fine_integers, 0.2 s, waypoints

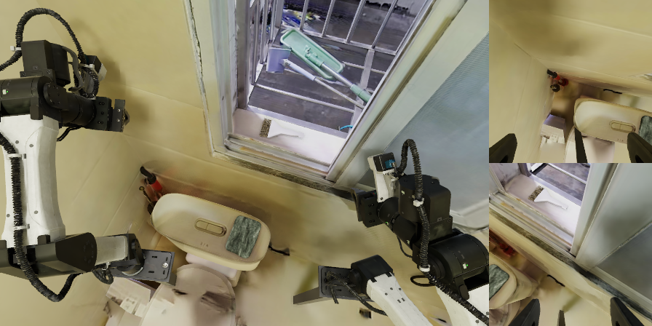R 174 -258 253, 73 19 -66, 32 -94 9, 58. L 276 351 308, 50 -2 -87, -2 -100 1, 94. Camera -102 3 869, 46 3 -89, 9 -100 1
17417,-25766,25348,-27654,-5183,-12755,5820,27605,35105,30789,30201,-251,8094,9400

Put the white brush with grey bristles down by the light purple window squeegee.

20005,-22569,23328,-28453,-5422,-12756,5844,27604,35105,30790,30201,-251,8095,9400
